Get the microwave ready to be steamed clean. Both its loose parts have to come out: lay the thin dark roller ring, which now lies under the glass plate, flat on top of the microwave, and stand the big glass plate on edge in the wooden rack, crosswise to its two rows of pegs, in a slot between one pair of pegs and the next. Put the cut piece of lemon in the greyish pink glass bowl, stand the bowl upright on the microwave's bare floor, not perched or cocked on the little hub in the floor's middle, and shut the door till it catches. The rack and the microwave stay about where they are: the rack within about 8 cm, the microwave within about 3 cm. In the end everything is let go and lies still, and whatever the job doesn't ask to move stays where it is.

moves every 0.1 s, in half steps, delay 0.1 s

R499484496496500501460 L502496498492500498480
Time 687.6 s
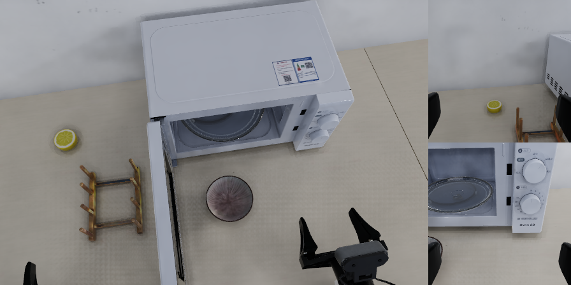C566 R555675290481525595598504519100 L411648261488507599599508511100

R498470489494500501460 L503492495482500498480
R495430474483498503460 L499488524462500496489
R492400462473496503460 L495484554448502493500
R479406502458496504471 L486494599447502491500
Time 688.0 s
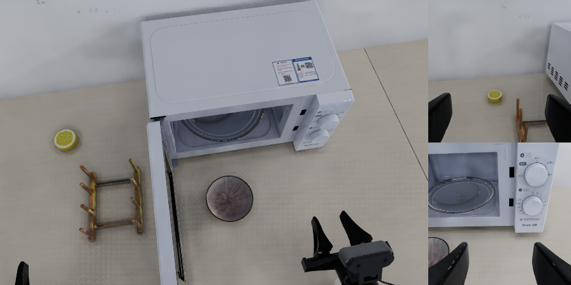C566 R555668288479530593598506520045 L411647262488520597599508511080

R466428548448494504488 L480502627453502492500
R454470597450494504500 L477518642460502494500
R449498620458496504500 L476524648467502493500
R443534619468496508500 L476536646473502494500
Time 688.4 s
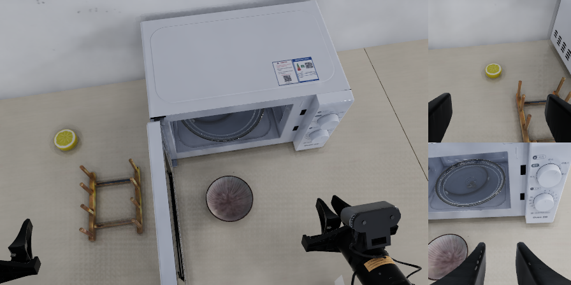C566 R549658295475554581597514520024 L408650282490549587599507507080

R442552615477498512500 L477546644475502495500
R439578590485500513500 L476560638476500495500
R433596568490500518500 L477570634478500496500
R433610537494502519500 L478578628480500496500
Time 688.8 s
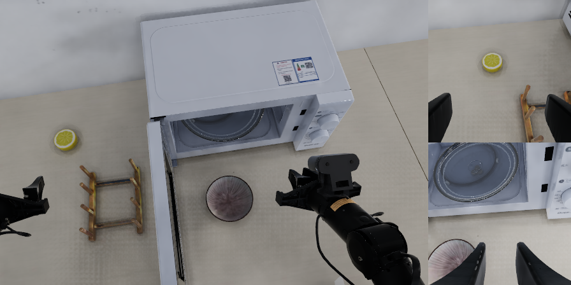C566 R539669311471565570596523519024 L404661304493566575600505505080

R440620516494506519500 L478582626482502496500
R447610501497508516500 L481588621484502497500
R452598494497510514500 L480594618487502495500
R463576490500510510500 L481598612489502496500
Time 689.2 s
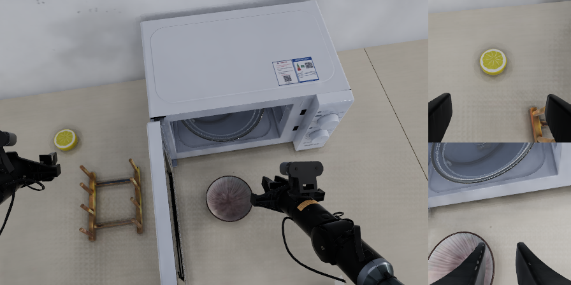C566 R529690313466567566593532516024 L400678323495576565600503504080

R471560490501508506500 L482600609489502496500
R483540494501506504500 L483592594493500496500
R488526498501506504500 L483584582495500497500
R496514499 L487568563
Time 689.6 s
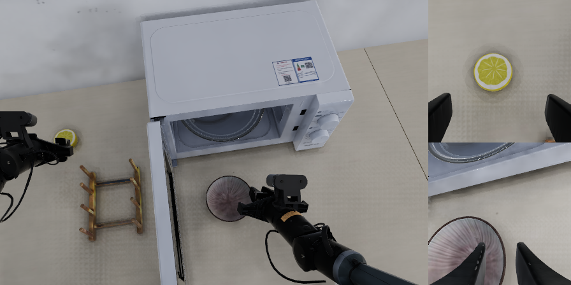C566 R524699310465566566593536512024 L398696339498581558600501502080

R500508502 L490556551500500498500
R504504503 L492536537
R504504501 L492522529
R504504501 L494506521
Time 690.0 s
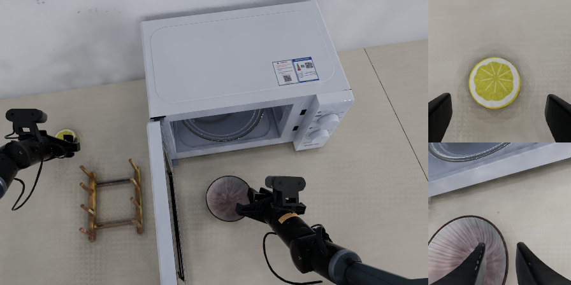C566 R523700310465566567592537511024 L397706345500583556600500501080

R504502501 L495496515
L495492513
L496490511
L496492511
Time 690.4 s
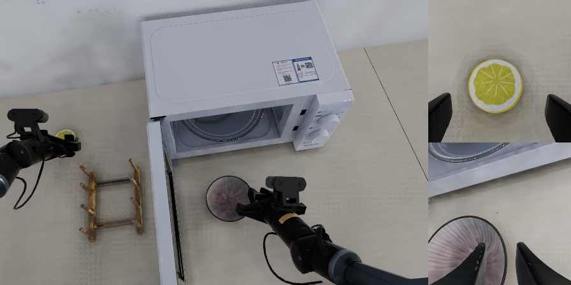C566 R523700310466566567592537511024 L396708346500583556600500501080

L496492511
L496494509
L499496506
hold
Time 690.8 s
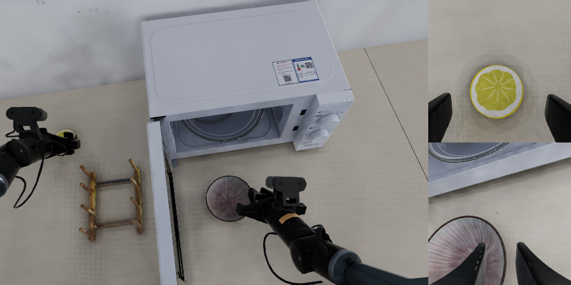C566 R523701310466566567592537511024 L396707347499582557600500502080

hold
hold
R495510505 L499508504
R492518511 L500516510
R485530515 L499530516
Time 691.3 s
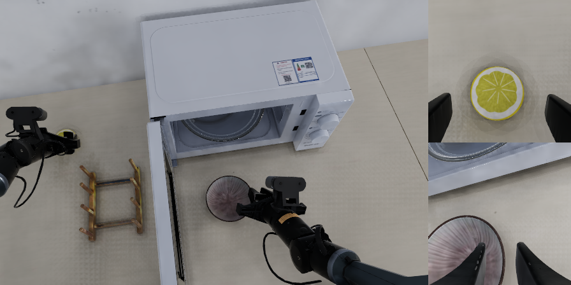C566 R523702311467566567593536511024 L396708348499582558600500502080

R478536518 L500540518
R476532518 L500542518
R476524516 L503542517
R479512514503498505500 L503534515
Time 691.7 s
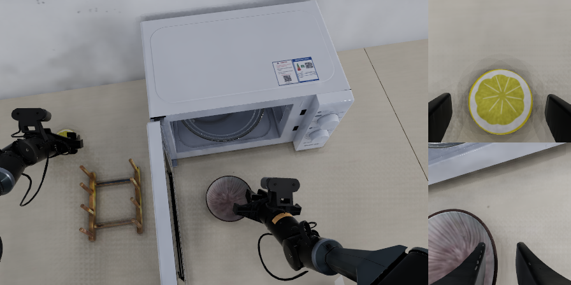C566 R522709312468568567593535509024 L395714350499582557600500503080

R481504512 L503526513
R483498511 L504516509
R486494509 L505510505
R488492508504498503475 L505504503
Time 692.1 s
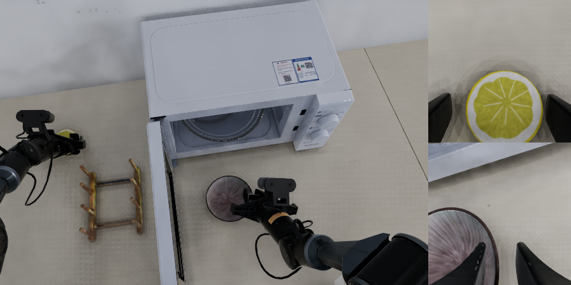C566 R521711313468567567593535509024 L395719352499582557600500503080

R490492508504498503475 L505500503
R491492506504498503489 L506500501
R493494505502500502493 L506500501
R495496505502500502493 L506500501
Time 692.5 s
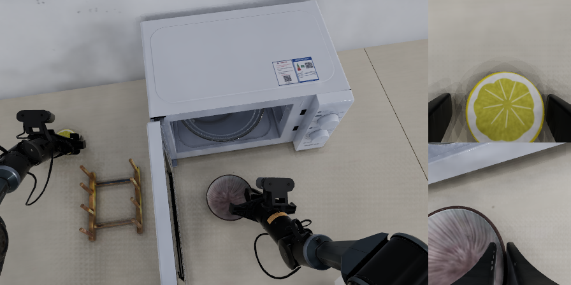C566 R520711313467566567593536511007 L394719352499582558600500503080

R497496504502500502493 L506500501
R498498502 L506500501498502502468
R500498502 L504500499498500502468
L502502498498500500481
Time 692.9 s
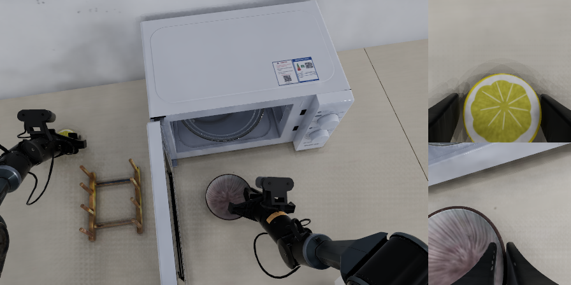C566 R519711313466566567592536511007 L395719353499581558600500503064

L501502496498500500489
L499502496498500500489
L499502496498500500489
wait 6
R500490500 L501486494
R500482500 L500470490
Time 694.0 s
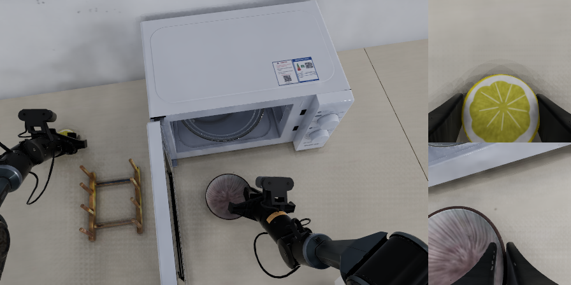C566 R519710314466566567592536511007 L395719353498582558600500502060

R500452498 L505432475
R499428496 L509396465502502500490
R502394490494494501494 L531368468506510499490
R504372482493486505494 L555360472506518499490
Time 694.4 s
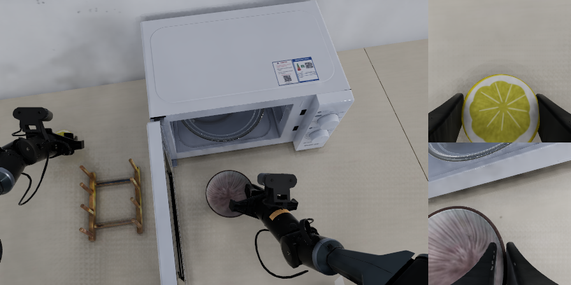C566 R520702314466565568592536512007 L397709348500583556600500500060

R517378477491466502494 L577364475506524499490
R528392473492448500494 L593372474506530499490
R531446476494436501494 L601374476508534500490
R525488477497430505494 L603374476510534500490
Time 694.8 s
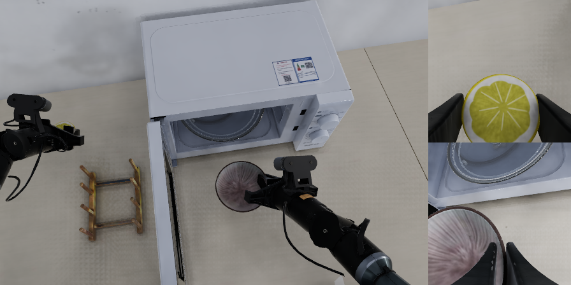C566 R526684313458568560590536523007 L409688344508582556599498488060

R516518483500438510494 L607374475511534498490
R510530490502448511494 L612376474513536497490
R502520492503462513494 L616380471513538495490
R493508493503472513494 L619384467513538495490
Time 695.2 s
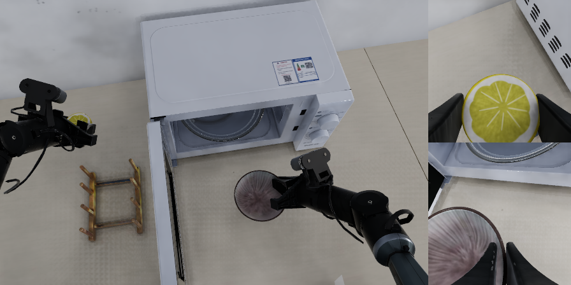C566 R534689312444569545581535547007 L425670339520580556595499468060

R485494493503482513494 L624388462513540495490
R479488494502488513494 L627394459513540495490
R477484493500492512494 L632404456513542495490
R475484493499494514494 L636414452513544495490
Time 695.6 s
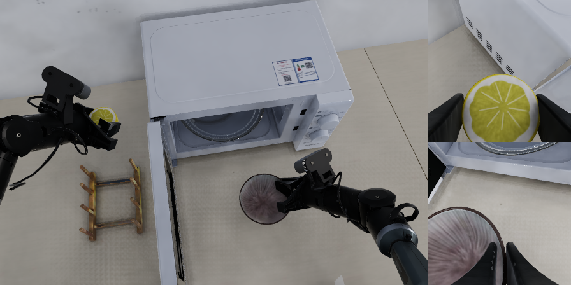C566 R536691312441569542578534552007 L445654333534577554586499448060

R475484493499494514494 L643434450511546494490
R475484493499494514494 L648448447511548496490
R479486494500494512494 L650472445509548496490
R487490495498496508494 L650492447507548497490
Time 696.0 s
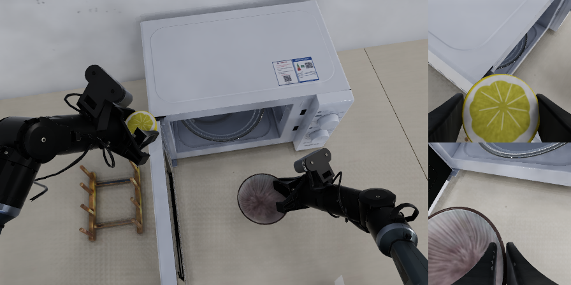C566 R534690312438567542576537553007 L468645325548575547569501428060

R492494498 L647522451502546498490
L645542452500546500490
L637560450500544500490
L632568452500544500490
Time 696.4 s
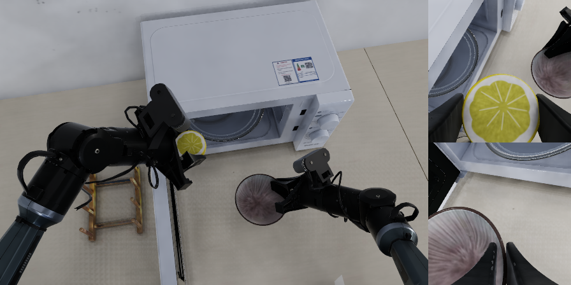C566 R532689311436565541574539554007 L491650316557576532548501412060

L623576456500540500490
L619582459500536498490
L603578466503530496490
L592570472505524497490
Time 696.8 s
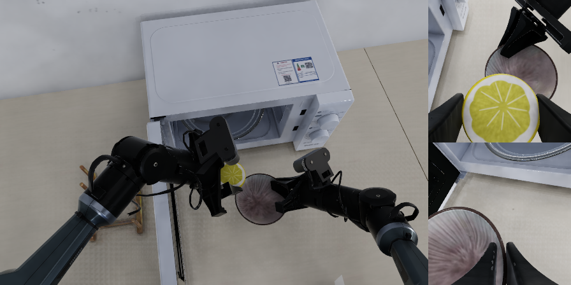C566 R532689311436565541574539554007 L508662307560578517528499404060

L573560480505516497490
L560552488503512496490
L544536495503506495490
L531522500503504495490
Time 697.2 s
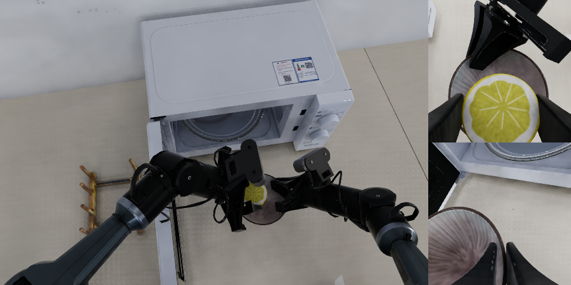C566 R532689311436565541574540554007 L520675302561579508514499401060

L522506504504500493490
L515500505503500495490
L513496507503498495490
L511496506503498495490
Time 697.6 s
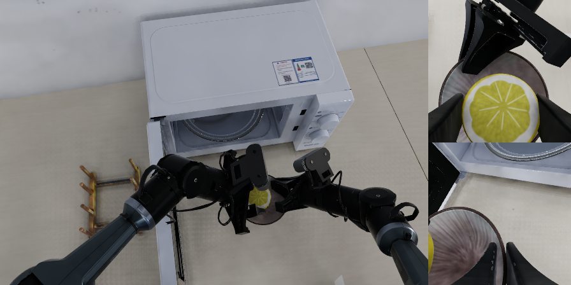C566 R532689311436565541574540554007 L522677301561579507513499401060

L511496504503498495490
L511496506503498495490
L509498504
L506500501
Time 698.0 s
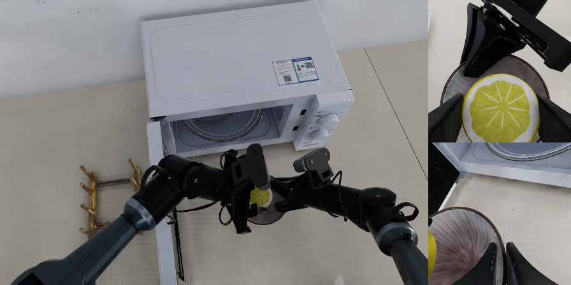C566 R532689311436565541574540554007 L523677302562578509513500401060

hold
hold
hold
hold
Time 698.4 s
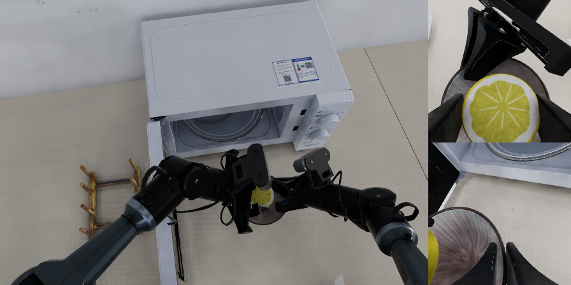C566 R532689311436565541574540554007 L523677302563577509514501401060

L502510502
L505518503
L509534504
L511542504
L512542502
L512536502
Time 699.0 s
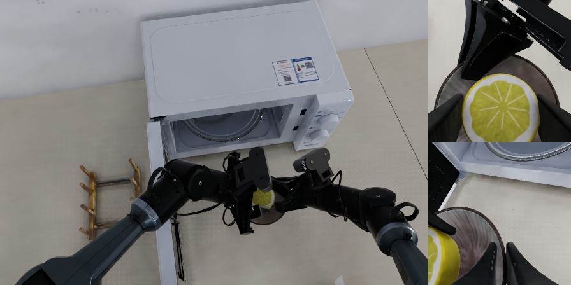C566 R532689311436565541574540554007 L525683302563577509514500401060

L508522502
L505514503
L502506502
L502502502
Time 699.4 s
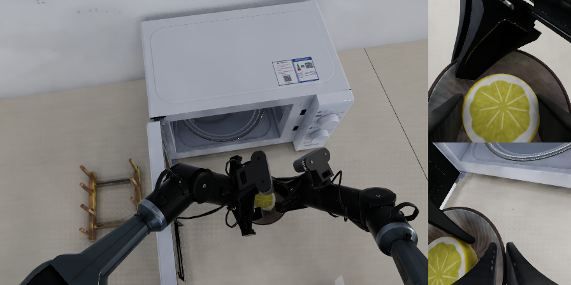C566 R532689311436565541574540554007 L526687302563577509513500401060

L500500500500500500514
L500498500500500500507
hold
hold
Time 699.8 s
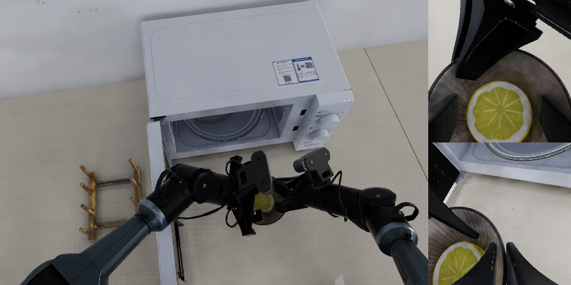C566 R533689311436565541574540554007 L526687302563577509513500401068

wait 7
L496484499
L492472498
L473434494500498500500
L451402488500496500500
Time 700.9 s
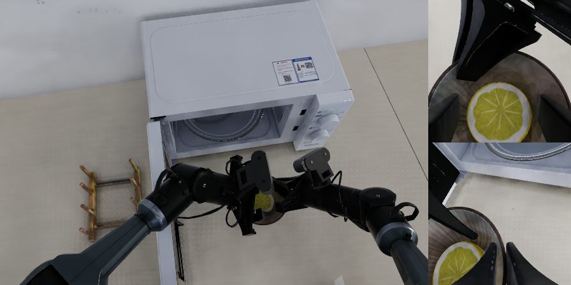C566 R533689311436565541574540554007 L526686302563577509514500401066

L426382481500488500500
L409378477500482502500
R495486497500508498494 L392392468498474502500
R489470496498516498494 L385406462498472502500
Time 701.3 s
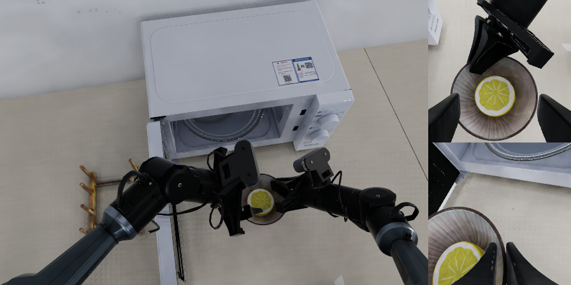C566 R532689311436565541575540554007 L516666299564576514520501402066

R481442492499538496494 L378422457498468502500
R482434488499552494494 L372430455498466502500
R489438496503548496494 L410458469498476502500
R502476511506558501494 L405472466498474502500
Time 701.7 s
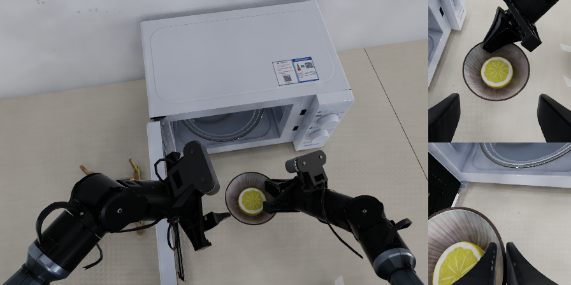C566 R528681308445568548583539540007 L499651292562575524536501407066

R514508519506556499494 L390478459496470501500
R515514526510552502494 L413488468495476503500
R512504521514536503494 L448492485498486502500
R522534533516528503494 L433506476497480504500
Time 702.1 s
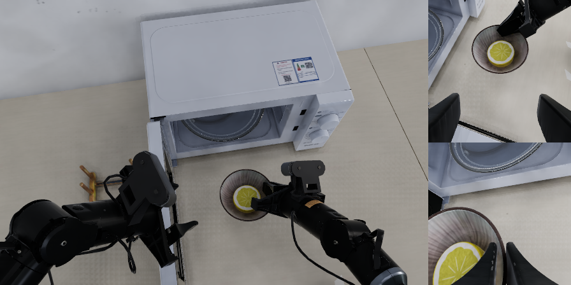C566 R527683308458570558590538519007 L485646287559575532547500412066

R536574544514528503494 L399514457495468503500
R552572554516520501494 L368526444495458503500
R552554543511508504494 L405520464500468502500
R566548548513494507494 L407530465500468502500
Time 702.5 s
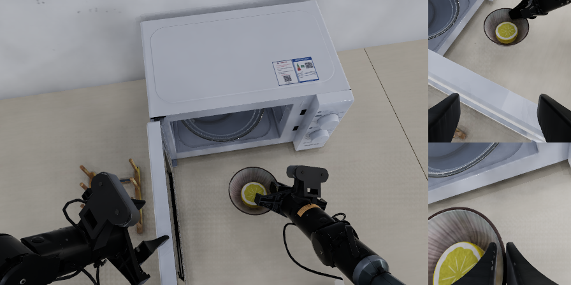C566 R535695313471570566593536503007 L471647280552576538560499420066

R552554537509486508494 L399544463500464502500
R532562521506482509494 L383558454500456502500
R505544507506486511494 L391564455500458502500
R495528505510490510494 L404562460500460502500
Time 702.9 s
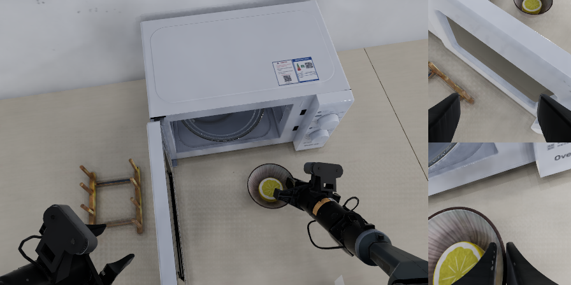C566 R546707318469569565593536505007 L455655271544577547574498433066

R491514504511492506494 L423552468502466502500
R491508504509496506494 L436544475502472502500
R493502505509498506494 L454530484502480502500
R494504501505498503494 L467522491502486502500
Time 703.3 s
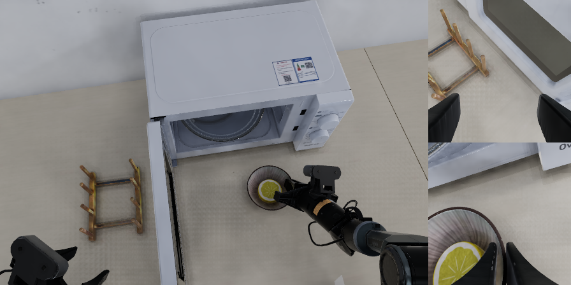C566 R545710319466567566592538509007 L443663265534578553585499447066

R495502497 L480512498502490502500
R497502493 L487506502502494502500
R496502491502498502520 L491504504
R496502491502498502520 L493502505
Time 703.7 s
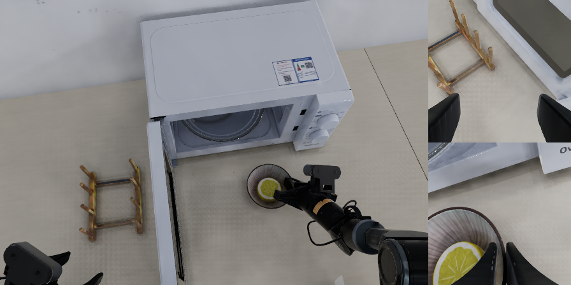C566 R545711320466566567592539509009 L440665264532578554587499450066

R496502491502498502514 L493502503
R497500495 L493502503
L493502503
L496502501
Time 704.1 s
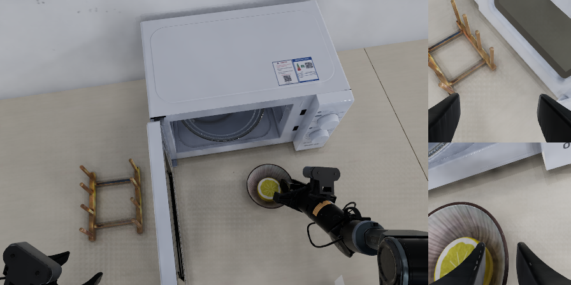C566 R545711319464566567591539510025 L440665264531578555587500451066

hold
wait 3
R502492498
R507484497500500498500
R514460493501500496500
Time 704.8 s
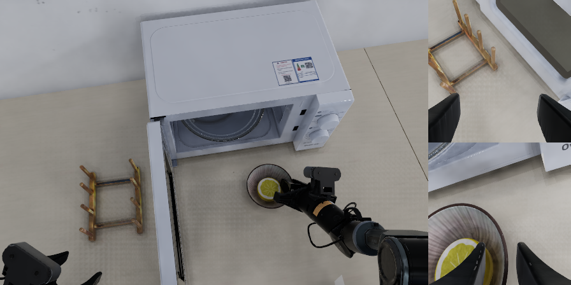C566 R545710319464565567591540510025 L440665264531578555587500451066

R519444488500498492500
R489428506500510508506
R459416530501522523506
R428422553500536541500
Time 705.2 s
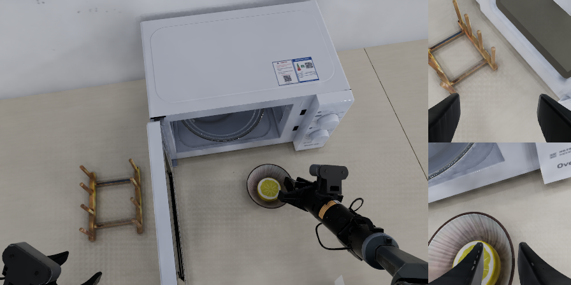C566 R545701319465564568591541509029 L440665264531578555587500451066

R412432562497544553500
R402446558494548560500
R399458553491548562500
R395468546488548559500
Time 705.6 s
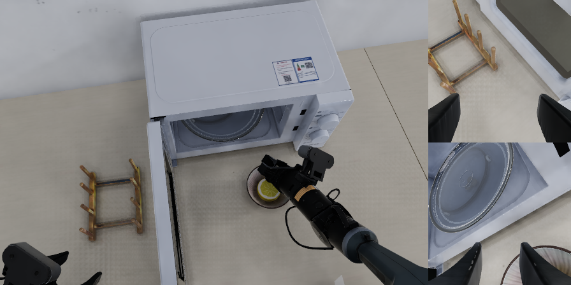C566 R532692326464555575578562492031 L440665264531578555587500451066

R392470541488548557500
R388478536489550555500
R387488532487554552500
R395510525487552544500
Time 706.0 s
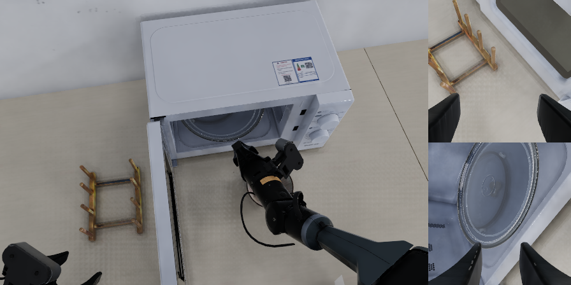C566 R512689333470550581546582466031 L440665264531578555587500451066

R402526519486552536500
R416536520488544528500
R428536522489540522500
R444528525492530517500
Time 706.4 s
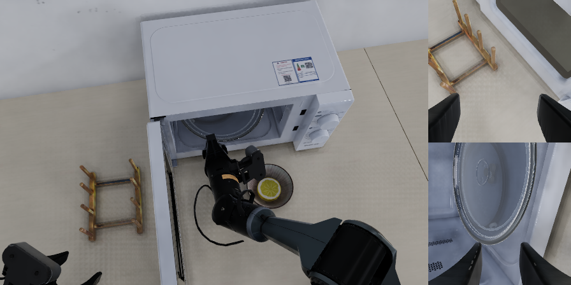C566 R496695337484552584519585451031 L440665264531578555587500451066

R456520528495522513500
R469508524498512510500
R476502519500506508500
R482494510
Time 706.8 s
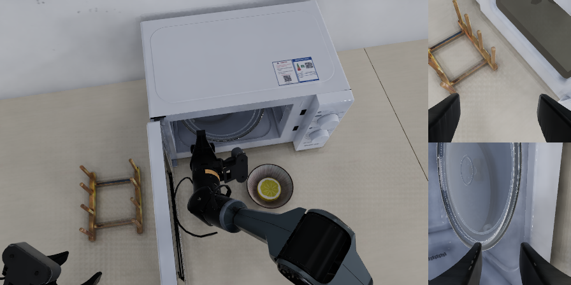C566 R491700341492555583507584446031 L440665264531578555587500451066

R486492507
R489490506
R489488504
R489488504
R489488504
R491490504
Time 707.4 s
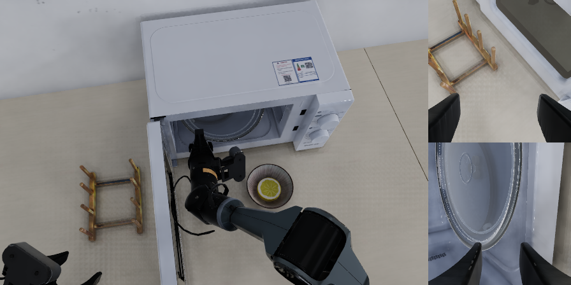C566 R490700341492554583506584446031 L440665264531578555587500451066

R493492503
R496496501
R496498499
hold
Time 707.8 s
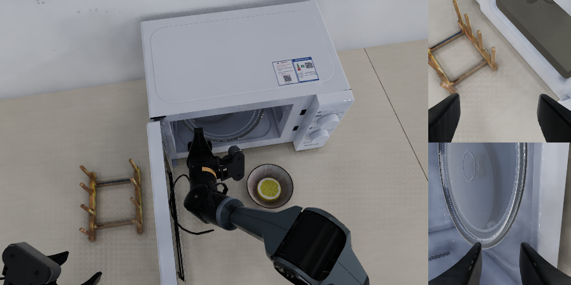C566 R489699342491554584505584446031 L440665264531578555587500451066

hold
R499504506
R498508512
R498516520
R499524526
R498526530
R497526532
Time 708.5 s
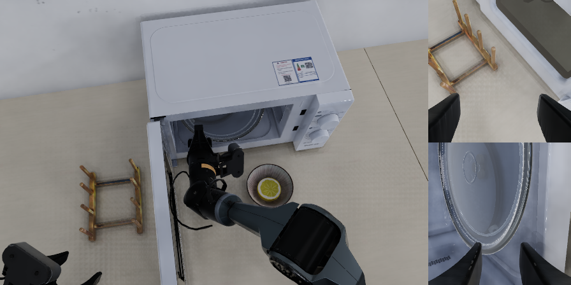C566 R489701345492553584504585447031 L440665264531578555587500451066

R500522531498500500500
R504520529
R518514524498506500500
R531512519498512500500
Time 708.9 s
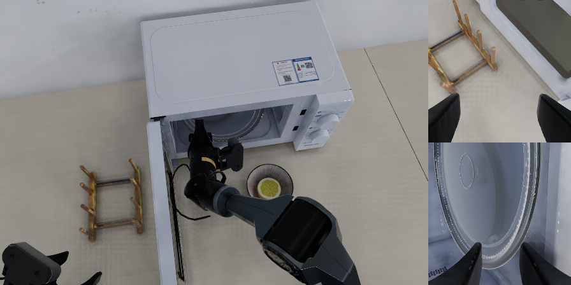C566 R489704350493553584503585447031 L440665264531578555587500451066

R540508516498518498500
R550504516498522498500
R554502515500524498500
R558500516500524498500
